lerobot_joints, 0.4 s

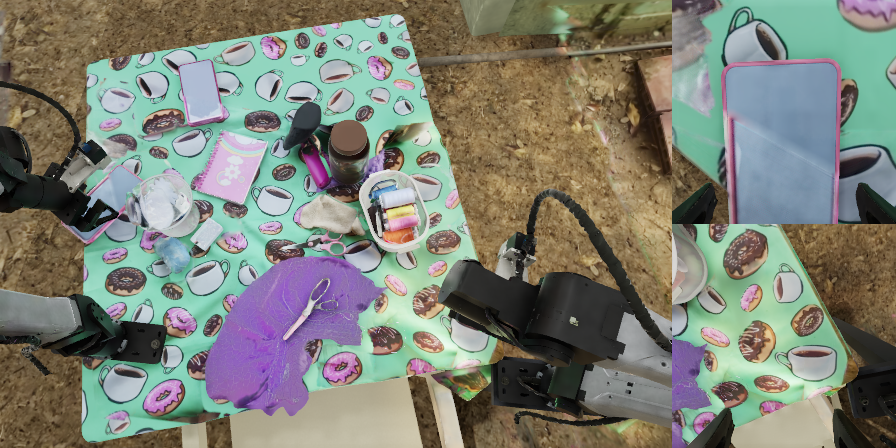R joints 69 67 59 -75 11 86, 100 -228 139, 22 3 -97, -28 -95 -10, 67. L joints 30 87 45 -39 18 61, 256 486 26, 28 -19 -94, -54 -84 1, 93. Camera -17 -24 810, 33 4 -94, 10 -99 -1
{"right_j1.pos": 69.4, "right_j2.pos": 67.4, "right_j3.pos": 58.7, "right_j4.pos": -74.8, "right_j5.pos": 11.3, "right_j6.pos": 85.8, "right_grip.pos": 72, "left_j1.pos": 29.8, "left_j2.pos": 86.6, "left_j3.pos": 45.1, "left_j4.pos": -39.3, "left_j5.pos": 17.8, "left_j6.pos": 60.6, "left_grip.pos": 100}

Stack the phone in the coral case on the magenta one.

{"right_j1.pos": 69.4, "right_j2.pos": 67.4, "right_j3.pos": 58.7, "right_j4.pos": -74.8, "right_j5.pos": 11.3, "right_j6.pos": 85.8, "right_grip.pos": 72, "left_j1.pos": 28.6, "left_j2.pos": 89.4, "left_j3.pos": 44.2, "left_j4.pos": -35.5, "left_j5.pos": 17.4, "left_j6.pos": 59.4, "left_grip.pos": 100}
